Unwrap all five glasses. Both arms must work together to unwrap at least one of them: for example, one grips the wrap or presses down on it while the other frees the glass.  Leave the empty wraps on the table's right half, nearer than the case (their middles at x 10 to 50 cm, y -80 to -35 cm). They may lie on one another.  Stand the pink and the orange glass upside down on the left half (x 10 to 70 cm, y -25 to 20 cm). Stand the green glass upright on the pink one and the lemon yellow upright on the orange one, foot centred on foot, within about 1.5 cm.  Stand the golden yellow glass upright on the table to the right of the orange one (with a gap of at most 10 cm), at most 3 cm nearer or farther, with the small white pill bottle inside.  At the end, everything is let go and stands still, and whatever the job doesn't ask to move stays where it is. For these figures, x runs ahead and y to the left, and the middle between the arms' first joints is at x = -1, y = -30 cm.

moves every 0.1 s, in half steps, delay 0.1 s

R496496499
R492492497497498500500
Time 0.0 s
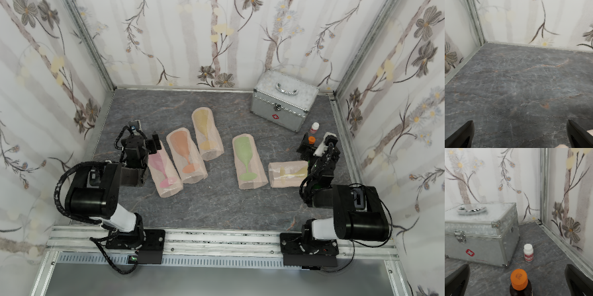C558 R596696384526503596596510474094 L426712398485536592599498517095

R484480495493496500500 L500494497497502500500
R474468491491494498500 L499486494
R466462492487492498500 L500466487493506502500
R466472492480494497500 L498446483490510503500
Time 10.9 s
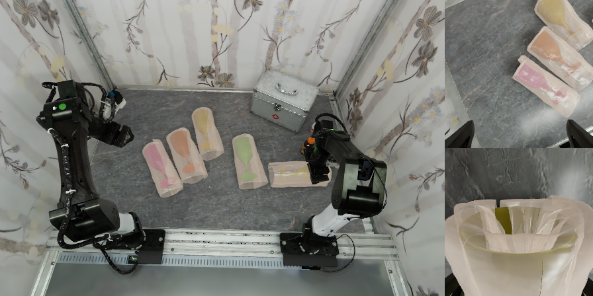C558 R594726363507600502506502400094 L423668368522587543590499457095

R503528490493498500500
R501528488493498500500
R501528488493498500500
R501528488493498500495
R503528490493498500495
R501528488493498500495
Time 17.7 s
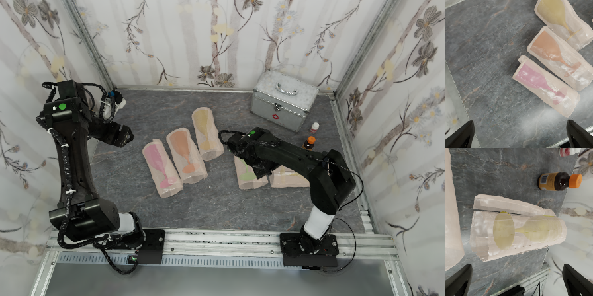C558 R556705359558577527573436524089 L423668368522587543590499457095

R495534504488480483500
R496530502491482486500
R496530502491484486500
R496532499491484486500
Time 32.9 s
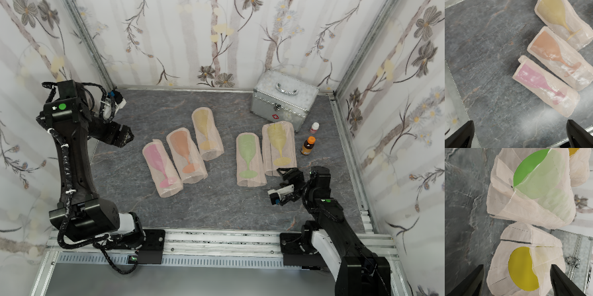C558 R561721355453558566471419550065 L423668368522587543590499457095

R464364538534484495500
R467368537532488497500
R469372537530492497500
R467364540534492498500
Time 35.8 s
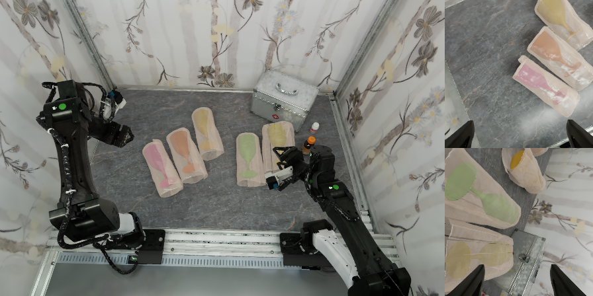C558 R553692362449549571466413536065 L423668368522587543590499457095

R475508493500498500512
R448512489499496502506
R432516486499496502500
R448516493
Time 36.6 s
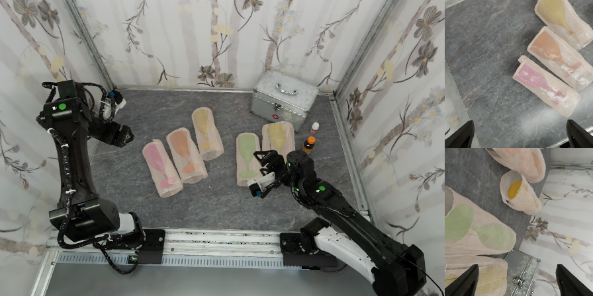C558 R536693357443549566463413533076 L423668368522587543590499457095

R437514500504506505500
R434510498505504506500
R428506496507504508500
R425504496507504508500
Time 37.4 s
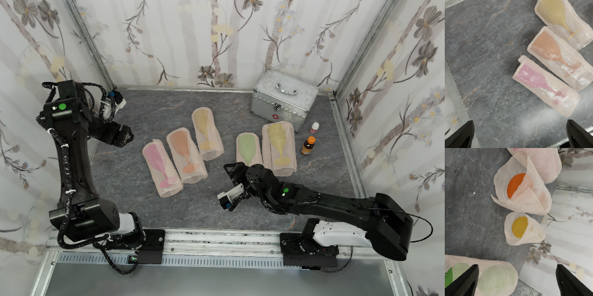C558 R510704349440553560458415532076 L423668368522587543590499457095

R434498495508508516500
R432502494508510516500
R424506488508508516500
R420506487510510517500
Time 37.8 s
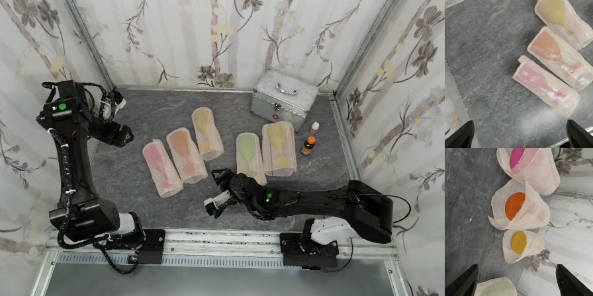C558 R499708345439551561459414531076 L423668368522587543590499457095

R420504490512514517500
R425502496512514517500
R425502496514516518500 L503504500500498503500
R426504499516518519500 L504506498502498507500
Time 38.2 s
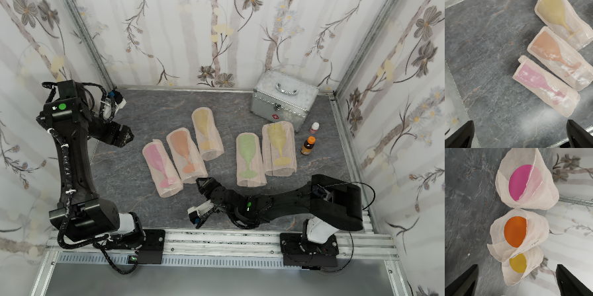C558 R486713341439548563461412529076 L423668368522588543590499457095

R425506496514518518500 L505510496506498509500
R432506496515518516500 L508510496509498512500
R444500501514518515500 L507508498511496516500
R456500502512516514500 L504508501511496516500
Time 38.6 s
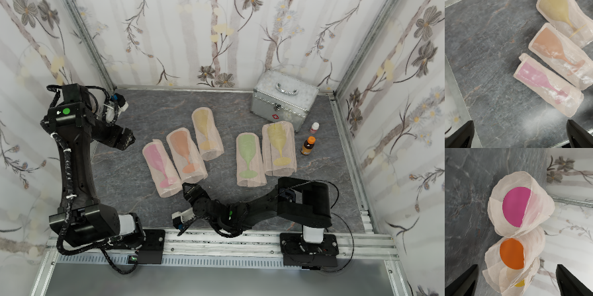C558 R474717339440542568466410526076 L424670367519588544590502457095

R466500502509514512500 L502506504512494514500
R475502503508512509500 L498506506510494513500
R482502504507510508500 L498502506508496509500
R485504504505508506500 L498502506508496509500
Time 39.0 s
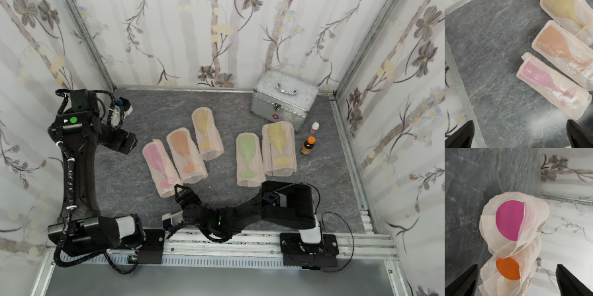C558 R467718338442536573471407523076 L425672366513587547590510457095

R488506503505508506500 L498502506507496508500
R486506502504508505500 L502504504507496508500
R486506499505506504500 L502502504507496508500
R486506499505506504500 L502502504507496508500
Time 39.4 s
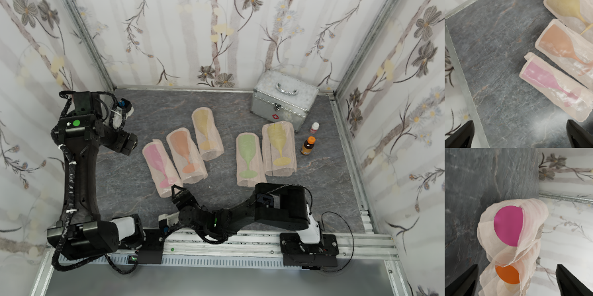C558 R464719338443534575473406522076 L425673366509587549590514458095

R490506500505506504500 L500500503506496505500
R496506502503504502500 L499498504506498505500
R502504504 L499498504
R502502504 L501498506
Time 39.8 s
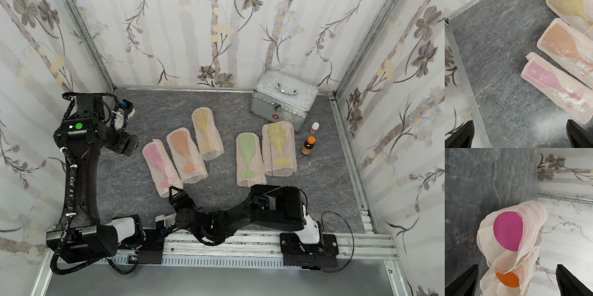C558 R462719337444533576474406521076 L425673366506586551590517459095

R502502504 L502500504
R502502504
R503504502
R503506502
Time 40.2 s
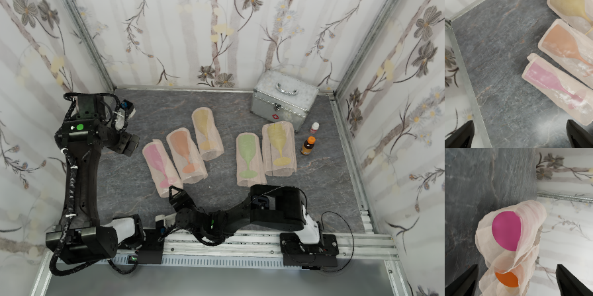C558 R462719337444532576475405521076 L426673367505585552590519460095

R503504502
R503504500
R503504500
R503504500
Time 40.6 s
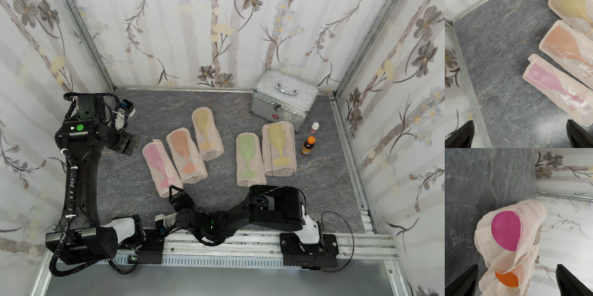C558 R462719337444531577476405521076 L426673367505585552590519460095

R503504500
R503504500
R497506508
R492510517
R478514536501502498500
R460512553
R448506569
R447504570499500504500
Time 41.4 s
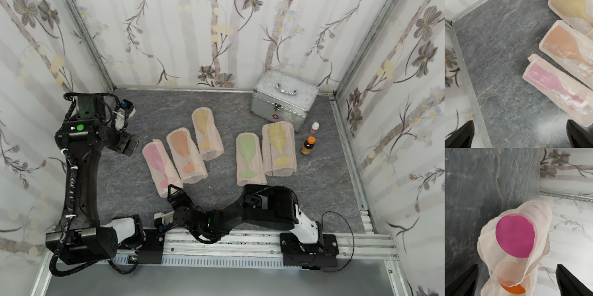C558 R460723340446532578474406521076 L426673367505585552590519460095

R455502553
R462500537
R477494517497496500490
R484488508497496500490
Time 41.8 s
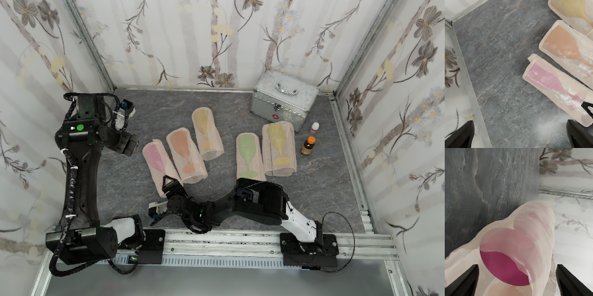C558 R454725350447531579476405521074 L426673367505585552590519460095

R489478504496498499469
R492468504493498500474
R495458504491500498461
R500456503490500497474
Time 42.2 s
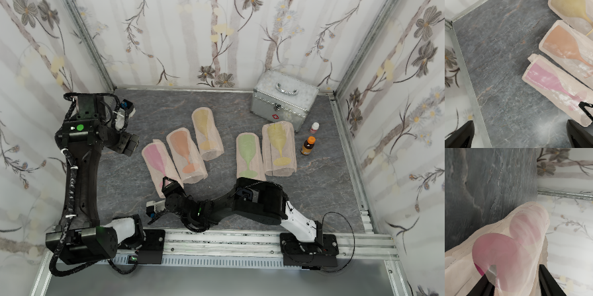C558 R452723351447531579477405522042 L426673367505585552590519460095

R498448509486500495470
R499470512482498487481
R493478522480498480487
R491498528476496472492
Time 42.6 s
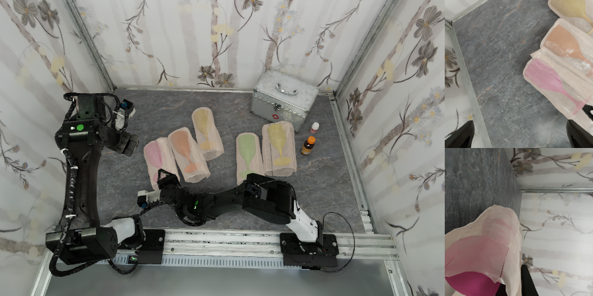C558 R449706354446525581489403522008 L426673367505585552590519460095

R498496516473494469493
R510490503471492473494
R529498472468488473495
R541498449466488472495
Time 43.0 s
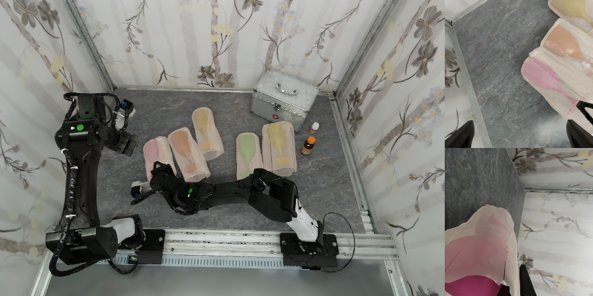C558 R446700357448533579483406529006 L426673367505585552590519460095

R540506450471488475495
R533514460476490479495
R521524469482492481514
R518528473485492484506
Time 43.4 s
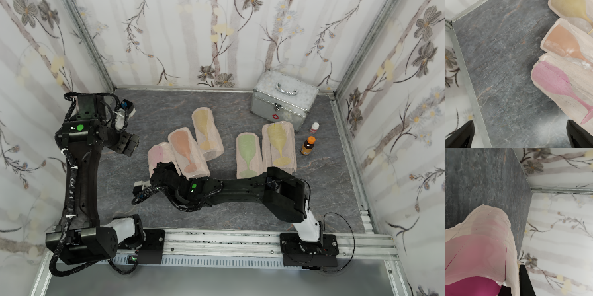C558 R450696354449542575478409536006 L426673367505585552590519460095

R514526478486492485500
R508508486492496494500
R506498489494496498500
R504494491494498501500
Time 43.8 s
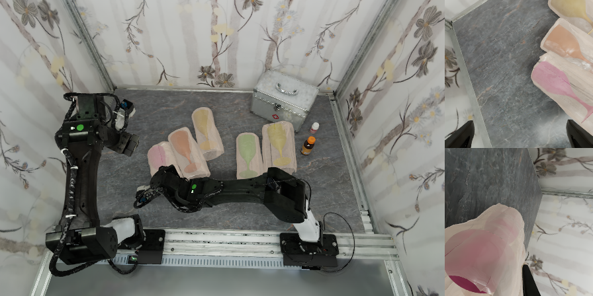C558 R451700352450549572471413539011 L426673367505585552590519460095

R503492492
R503492492
R502490494
R502488497497498500489
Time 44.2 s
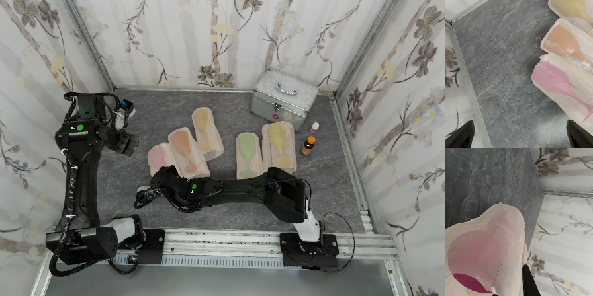C558 R452701352450550571471413541011 L426673367505585552590519460095

R500488500498498499489
R498492503492498494493
R496508509486498485496
R491502518482498484500
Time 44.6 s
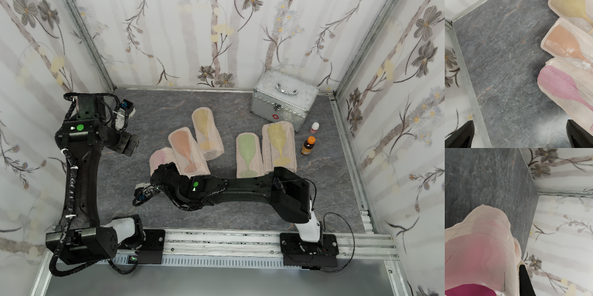C558 R452695351448549570474413541005 L426673367505585552590519460095

R487496528480500483500
R487496538480502483496
R491500541480502483496
R495504536480502483496
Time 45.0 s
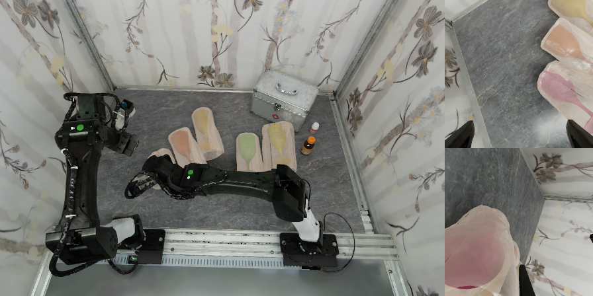C558 R449689352448557564469418548005 L426673367505585552590519460095

R495508534482502481496
R494510528483502482496
R495516526485502484496
R507514510488502486496
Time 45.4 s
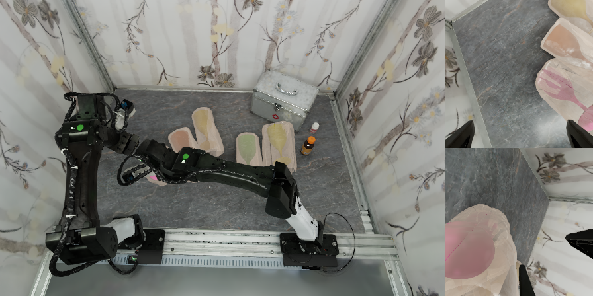C558 R447682356451565558465424555005 L426673367505585552590519460095

R515510496492502487496
R524500478496502489496
R525480467498504493496
R529466449
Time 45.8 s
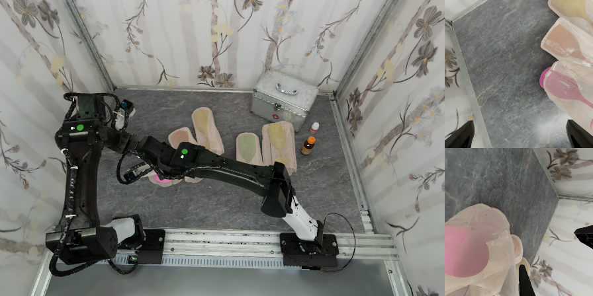C558 R450683354456571555460430559005 L426673367505585552590519460095

R538456433503504502496
R533464453505506504496
R533474457506508505496
R531484459509510504496
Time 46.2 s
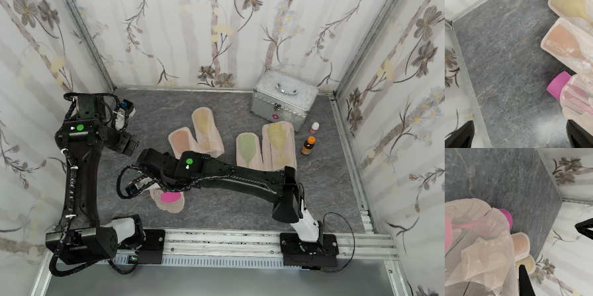C558 R455679342455573552458431560005 L426673367505585552590519460095

R533494460509510504496
R529486449510510507496
R528478446508510509496
R525476457510512510496
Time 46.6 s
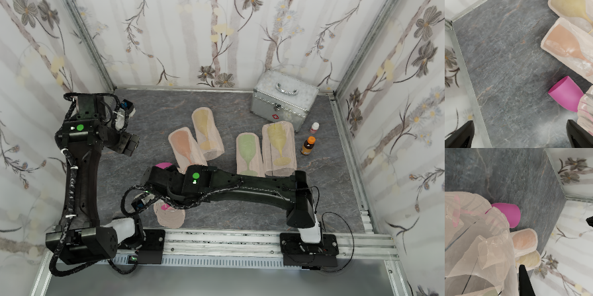C558 R461680332457573553458432560005 L426673367505585552590519460095

R531476453508512509496
R535480454508512506496
R534482458508512503496
R535464461506506502496
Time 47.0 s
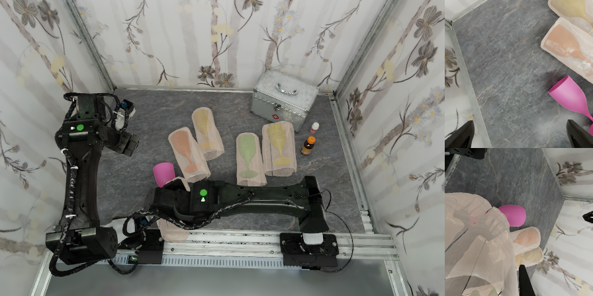C558 R465677320456571554460430560005 L426673367505585552590519460095

R537448465504502501496
R532438481503500500496
R522428494503498502496
R514446508
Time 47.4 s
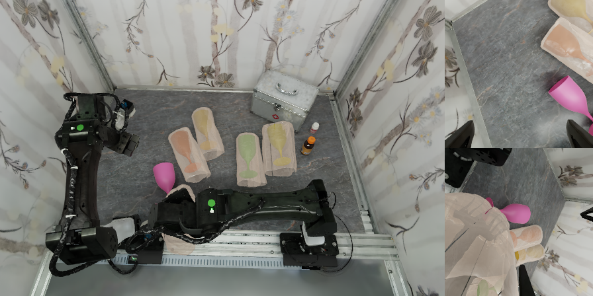C558 R470671313456572553458431559005 L426673367505585552590519460095

R508472509
R503490510
R498492509
R494490508
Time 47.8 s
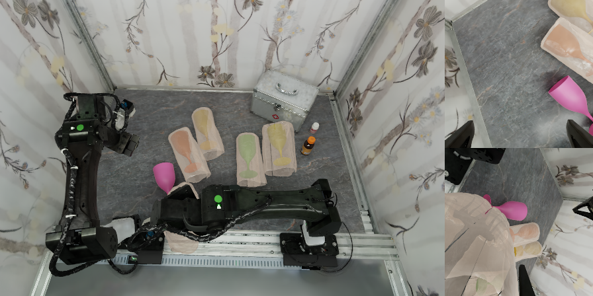C558 R472668313456573553458431559005 L426673367505585552590519460095

R493490510
R491488508
R494492508
R492496507
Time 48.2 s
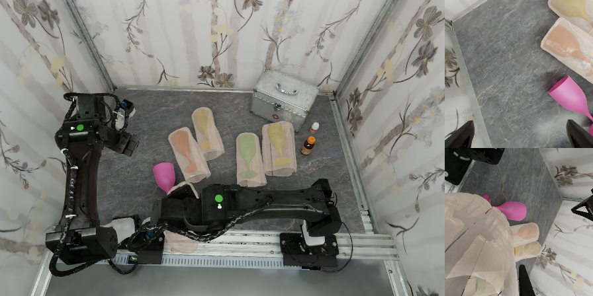C558 R472666313455572553458431559005 L426673367505585552590519460095

R495502506
R495502504
R494502501
R494504501
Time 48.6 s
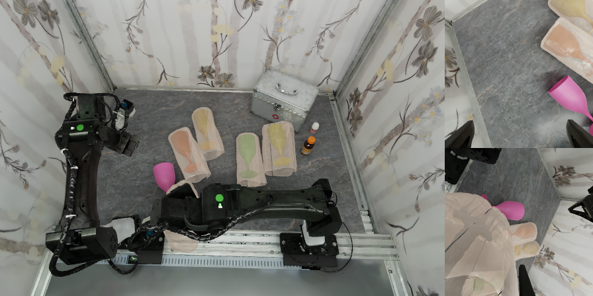C558 R472666313455571554458430558005 L426673367505585552590519460095

R494504501
R494506501
R496506499
R498506499
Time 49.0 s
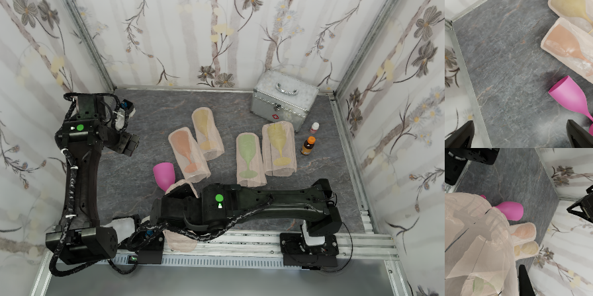C558 R472666313454571554459430558005 L426673367505585552590519460095

hold
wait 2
R515490506504500498496
R529480515509500494496
R552464524517498490496
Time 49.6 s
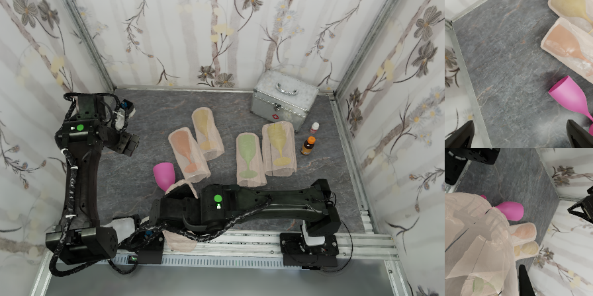C558 R471666314455571554458429557005 L426673367505585552590519460095

R575448534522498487496
R590436540527496488496
R599432545528496486496
R599438548530498483496
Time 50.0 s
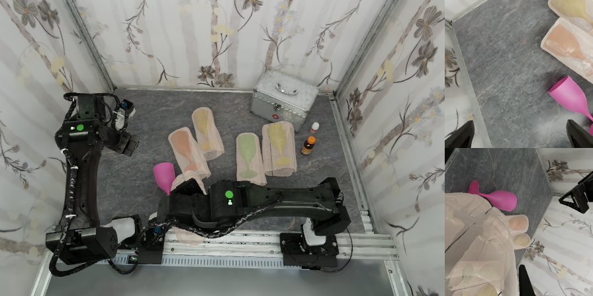C558 R476661316456568559455426551005 L426673367505585552590519460095

R595444547531498479496
R577462538526498479496
R579464538526498479496
R584460538526498479496
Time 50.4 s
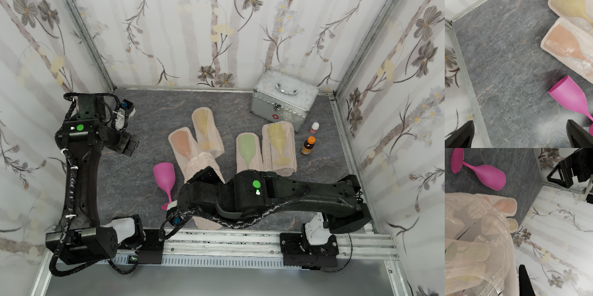C558 R489651323458560568450422539005 L426673367505585552590519460095

R593452543527498481496
R582456537522500484496
R584464541520504483496 L502504497497496498466
R585472544520508480496 L506510492496494495466
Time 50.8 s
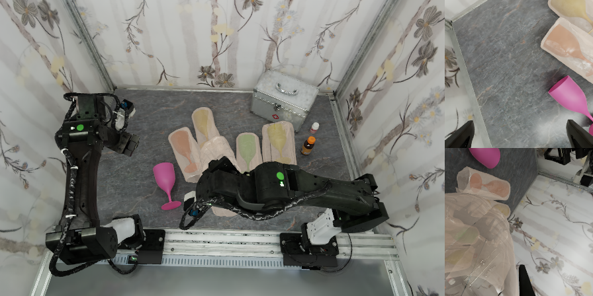C558 R498644328460555573446421530005 L426673367505585552590519460095

R591474549518512479496 L510514487495492494481
R581478539516510482496 L507514488495492494500
R584480541513514482496 L512522481492486491500
R587482544512518481496 L517532475487482488500
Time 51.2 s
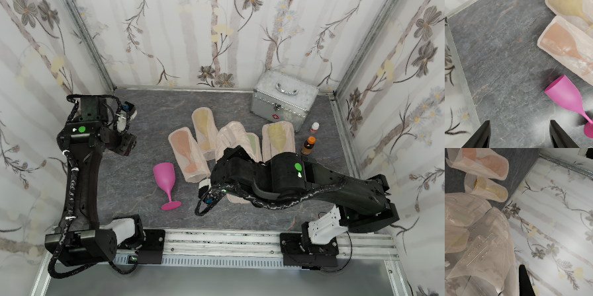C558 R508639335468551580443422526005 L427675365506586551591516461061

R597484551512522481496 L521542469484478485500
R583486540509518484496 L513534472487478488500
R587480538510518487496 L512534471487474488500
R590482540509518484496 L513536470485472486500
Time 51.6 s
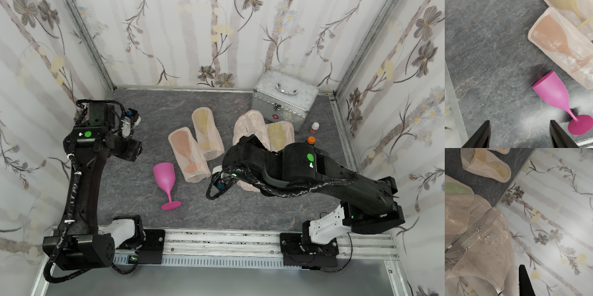C558 R517637342478549585441424529005 L431680362510588546593508465061

R595482547510520483496 L518544466484470485500
R581486536509516484496 L513536472486474489500
R582492527506516485496 L512536471486472489500
R585496524505520486496 L512536471484472488500
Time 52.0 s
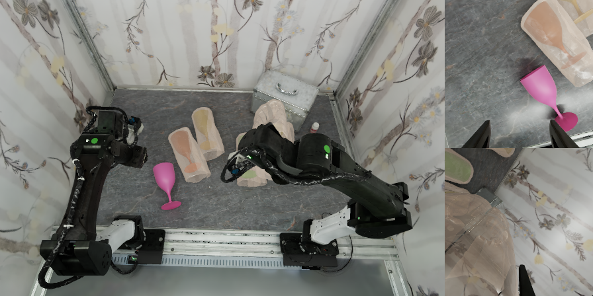C558 R529634349490546588441426532005 L435686356512591540596499473061

R597498528505524486496 L515544466482470487500
R584500521506520489496 L512536474486474489500
R587506508503520490496 L515538471484472488500
R588512499502520494496 L517540470485472486500
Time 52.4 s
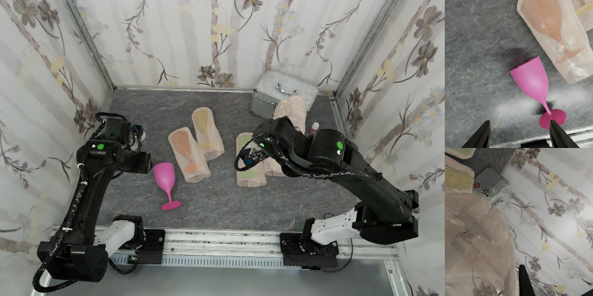C558 R542633354503544590442428537005 L439692351515593534598490485061

R598518496500526493496 L522546464482470484500
R586518492500522493496 L519536474488474486500
R587520488500524493496 L521532479488472486500
R589526485498526493496 L523534480488472483500
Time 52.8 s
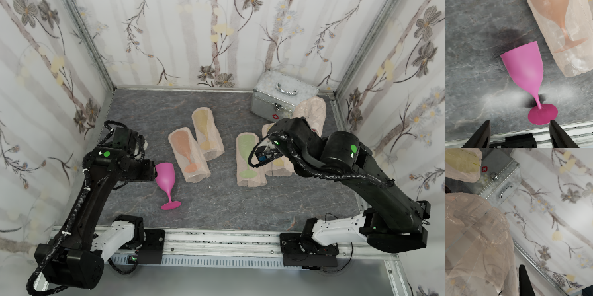C558 R554635354514543589445428543005 L442699345517595527598483496061

R602530484498532493496 L527540475486470482500
R588524484499528494496 L520534480488474486500
R587526481499526494496 L522530481488474486500
R583526483499524494496 L519528484489474484500
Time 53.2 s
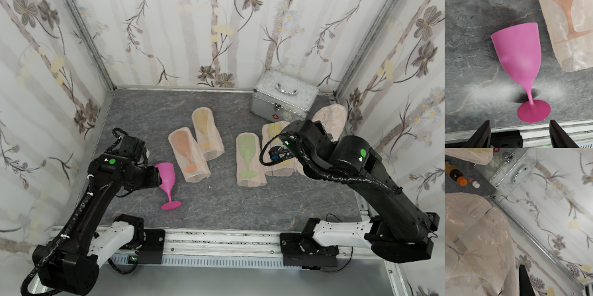C558 R567638353527543586450430551005 L446705340522595522597476508061

R585526484498522493496 L520530483488476486500
R571520486499518494496 L518528483490478487500
R548514489500510497496 L514520491493482490500
R533516493497506498496 L509514494495484494500
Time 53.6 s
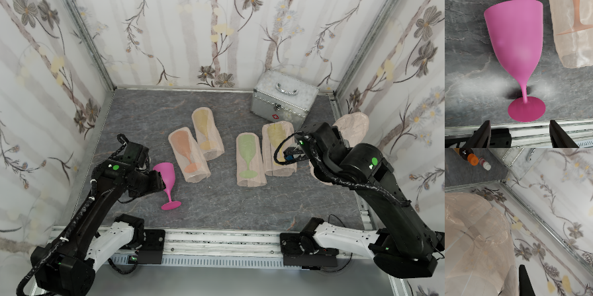C558 R580641351539542582456431557005 L449709337526595519594470518061

R526516495 L508510499496486495500
R524518495497502498496 L506510499497490498500
R519516494 L504510498497490498500
R514514495497500500496 L503508500497492498500
